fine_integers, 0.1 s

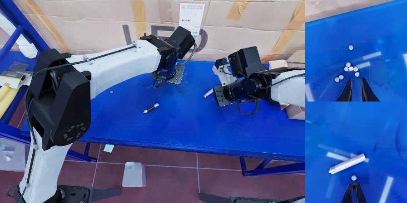R 364 -205 31, 37 11 -92, 30 -95 0, 8. L 434 -22 44, 39 -12 -91, -27 -96 1, 17. Camera 60 4 556, 46 6 -89, 6 -100 -4
36422,-20510,3100,-29893,-4618,-6051,810,43368,-2244,4439,29798,-4054,6332,1702

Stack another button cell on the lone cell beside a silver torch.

36704,-20339,3689,-29739,-4589,-6443,476,43232,-2177,3953,29989,-3919,6408,1772
